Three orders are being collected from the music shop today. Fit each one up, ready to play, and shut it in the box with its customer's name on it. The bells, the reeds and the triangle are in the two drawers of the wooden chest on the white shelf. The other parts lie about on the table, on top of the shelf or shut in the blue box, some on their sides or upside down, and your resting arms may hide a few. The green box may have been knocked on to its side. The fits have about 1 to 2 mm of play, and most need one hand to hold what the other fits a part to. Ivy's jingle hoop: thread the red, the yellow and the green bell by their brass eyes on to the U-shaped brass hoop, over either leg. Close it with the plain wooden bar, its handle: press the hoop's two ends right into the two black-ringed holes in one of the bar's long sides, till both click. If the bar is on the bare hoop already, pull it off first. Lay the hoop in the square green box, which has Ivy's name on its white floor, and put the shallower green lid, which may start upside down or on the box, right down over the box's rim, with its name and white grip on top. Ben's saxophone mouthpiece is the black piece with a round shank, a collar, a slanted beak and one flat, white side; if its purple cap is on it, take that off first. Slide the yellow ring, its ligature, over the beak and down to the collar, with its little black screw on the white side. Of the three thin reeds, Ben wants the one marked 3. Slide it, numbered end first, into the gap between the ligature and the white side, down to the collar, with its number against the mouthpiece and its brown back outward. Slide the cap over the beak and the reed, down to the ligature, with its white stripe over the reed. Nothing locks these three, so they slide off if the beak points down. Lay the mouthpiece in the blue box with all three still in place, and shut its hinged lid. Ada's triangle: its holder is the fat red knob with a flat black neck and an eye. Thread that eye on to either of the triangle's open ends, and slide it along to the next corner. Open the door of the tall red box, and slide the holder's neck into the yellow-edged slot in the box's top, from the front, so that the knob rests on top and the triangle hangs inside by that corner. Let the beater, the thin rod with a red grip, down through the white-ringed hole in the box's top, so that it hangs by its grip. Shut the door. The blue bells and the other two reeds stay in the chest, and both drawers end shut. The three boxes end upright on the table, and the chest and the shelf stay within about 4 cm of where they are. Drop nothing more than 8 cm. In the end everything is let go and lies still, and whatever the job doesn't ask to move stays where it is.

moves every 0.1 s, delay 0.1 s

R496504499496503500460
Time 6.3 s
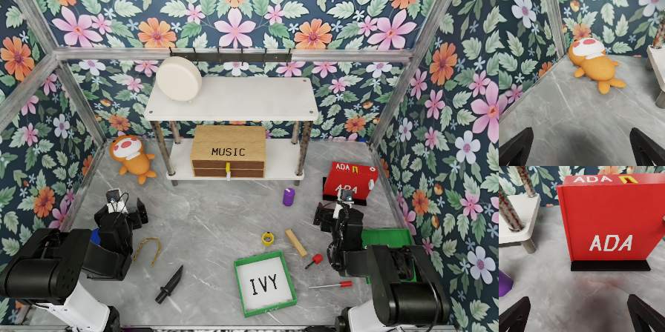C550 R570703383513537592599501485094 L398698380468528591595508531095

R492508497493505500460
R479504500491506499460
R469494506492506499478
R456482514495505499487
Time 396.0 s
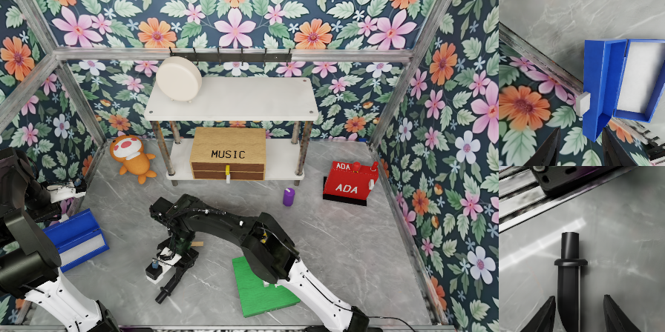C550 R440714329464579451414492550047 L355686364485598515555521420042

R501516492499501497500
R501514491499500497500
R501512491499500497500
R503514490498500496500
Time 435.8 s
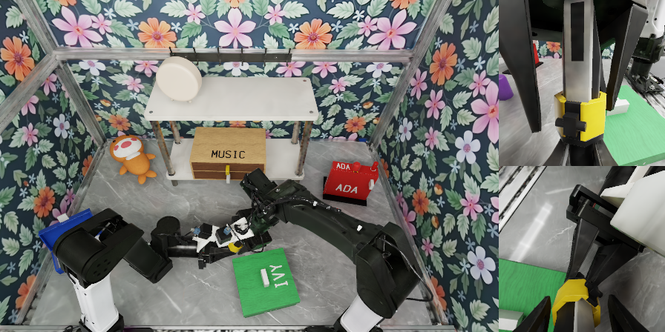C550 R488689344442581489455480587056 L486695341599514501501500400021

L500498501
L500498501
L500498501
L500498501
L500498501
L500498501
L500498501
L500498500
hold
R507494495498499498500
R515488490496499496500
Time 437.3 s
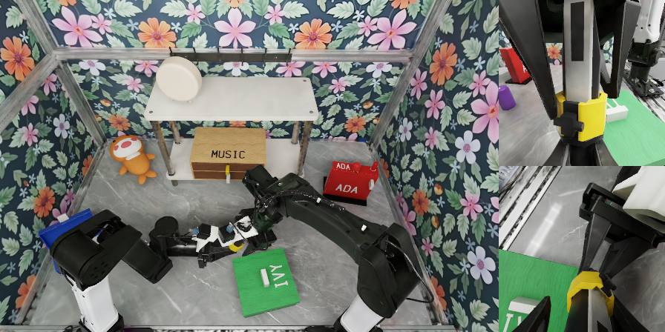C550 R492684341446583483454488588056 L487691341600510501500505400021

R517442508503503504500 L499513501494500503490
R510453518504507505500 L499513500494500503490
R503470528505510506500 L492512505494498503490
R495481536505513506500 L485509509495495503490
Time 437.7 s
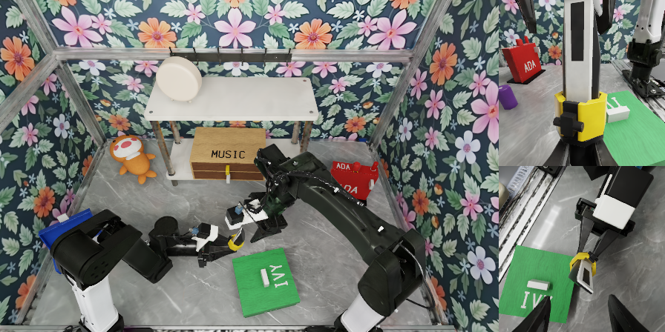C550 R497670345445582485458488590056 L486692341599510502501504400021

R483500536503514506500 L473505517496491502490
R472511535504515506500 L465503518497489502490
R466519529504515506500 L455498523497486501490
R465525524503514505500 L449494526498484500490
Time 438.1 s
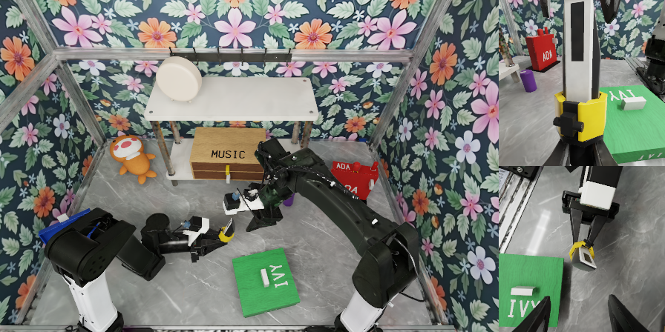C550 R494672352441580491471489595056 L478694349598513514515500401021

R464527522503514505500 L446493528499483500490
R465527525504514504500 L446494528498483500490
R466527525505515504500 L447494528498483500490
R465526526505514505500 L447494529498482500490
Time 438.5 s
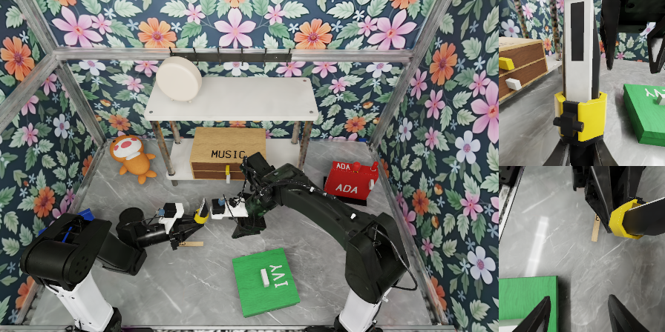C550 R485685354440580493482495598056 L459691362592513538538500408021

R465527525505514505500 L448494529498482500490
R464526525505514505500 L449491531499482500490
R464526523505513504500 L457490529501485500490
R465524522506511504500 L463489525502487500490
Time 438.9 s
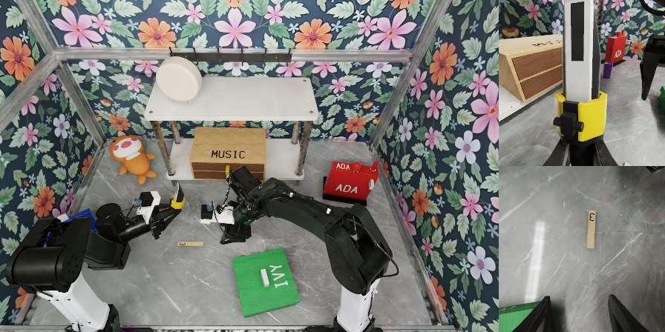C550 R477699355441580496493500600056 L441690372581514557558498419021

R467522519506507504500 L476492516502492500490
R470521516507505504500 L484494511501495500490
R476516513507502503500 L493497505
R482511510507501502500 L497498502
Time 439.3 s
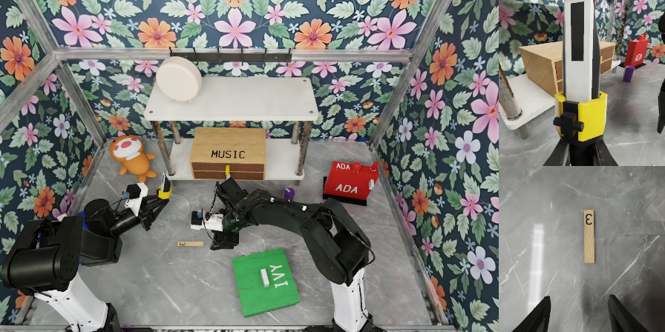C550 R470711356442581497498502600056 L432687378574512566566500425021

R487501511507501503500
R489494513508501503500
R491491513508501504500
R491491513507501503500
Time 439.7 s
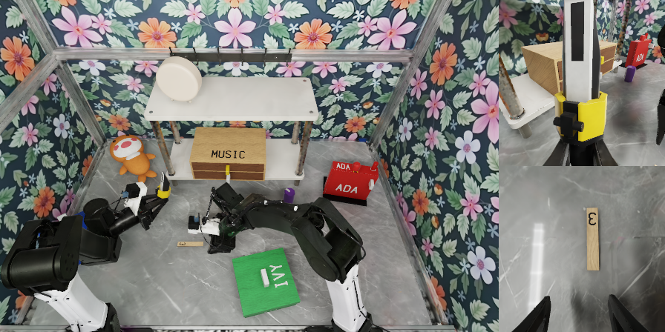C550 R468715355442582496497503600056 L432687378574512566567500425021

R492491513507501503500
R492491513507501503500
R492491511507501503500
R493491509505501503500
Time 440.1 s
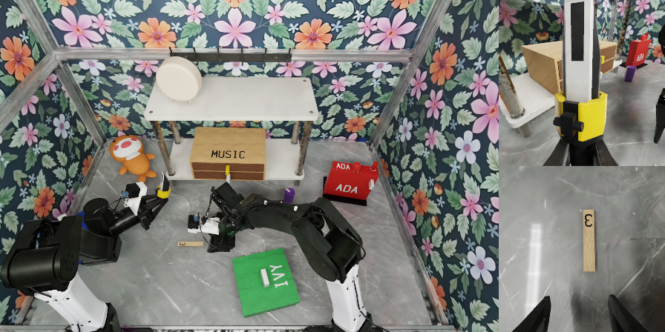C550 R467715356442581499498500600056 L432687378574513566567500425021

R495492506504500502500
R497493504
R498494503
R498494502
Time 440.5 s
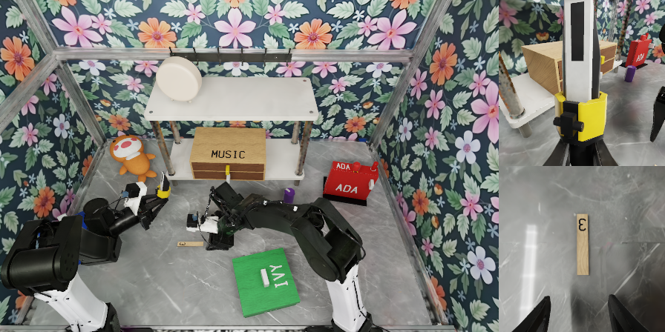C550 R466714358441581501499497600056 L432687378574513566567500425021

R498495501
R499496501
R500497500
R500498499
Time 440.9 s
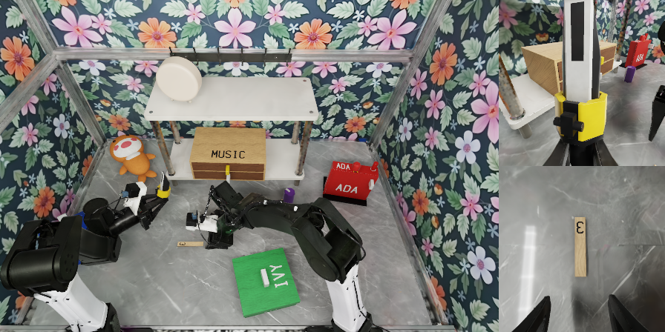C550 R466713359441580502499496600056 L432687378574512566566500425021

hold
hold
hold
hold
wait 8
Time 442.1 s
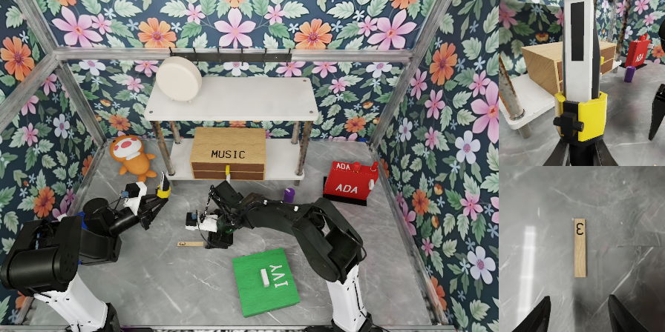C550 R466712359440580502498496600056 L432687378574512566566500425021

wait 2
R496505501499501501495
R491509504500501501495
R487514504500501501490
R485519504500501501490
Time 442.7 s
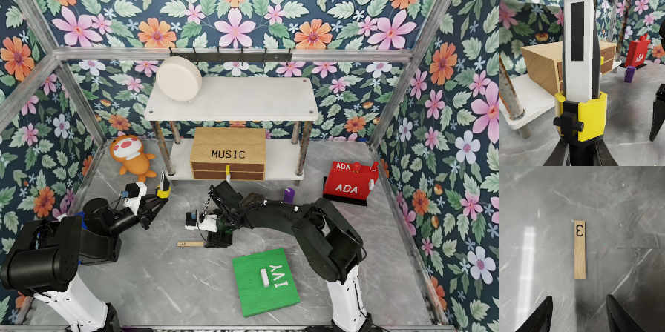C550 R464712359439579503498495600049 L432687378574512566566500425021

R486522504499502500490
R489523505498502499490
R490520506499502499490
R490518506499502500490
